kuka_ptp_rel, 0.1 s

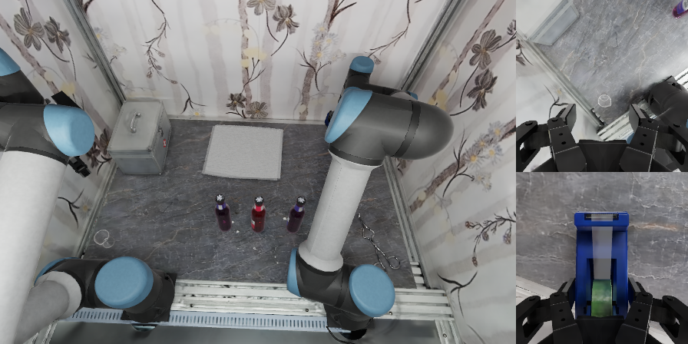R joints -196 -57 87 -121 -90 141, 681 -355 80, 0 0 -100, -40 92 0, 56. L joints -181 -125 112 -77 -90 39, 240 435 366, 0 0 -100, -64 -77 0, 61. Camera -141 -14 935, 55 0 -83, 3 -100 2

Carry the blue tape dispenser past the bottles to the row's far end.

R: PTP_REL {A1 1.45, A2 -1.85, A3 1.75, A4 0.08, A5 0.00, A6 1.45}
R: GRIP(15.5)
L: GRIP(60.8)
